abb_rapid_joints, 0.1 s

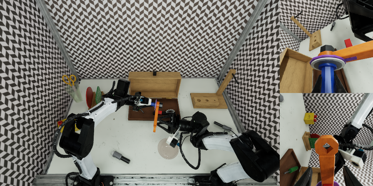R joints 26 84 23 64 -54 -90, 242 -33 202, 17 99 2, -3 -1 100, 52. L joints -22 101 72 -14 56 70, 353 10 204, 6 -92 -38, -86 15 -50, 19. Camera -119 57 879, 63 1 -77, 0 -100 -2
T_ROB_R: MoveAbsJ [26.1,84.5,22.6,64.4,-54.1,-90.3], vmax, fine, tool0;
T_ROB_R: g_MoveTo 51.8;
T_ROB_L: MoveAbsJ [-22.3,100.7,72.4,-13.8,56.2,70.2], vmax, fine, tool0;
T_ROB_L: g_MoveTo 19.4;

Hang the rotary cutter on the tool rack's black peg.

T_ROB_R: MoveAbsJ [28.4,87.2,24.6,65.6,-51.6,-89.3], vmax, fine, tool0;
T_ROB_R: g_MoveTo 52.3;
T_ROB_L: g_MoveTo 0.0;
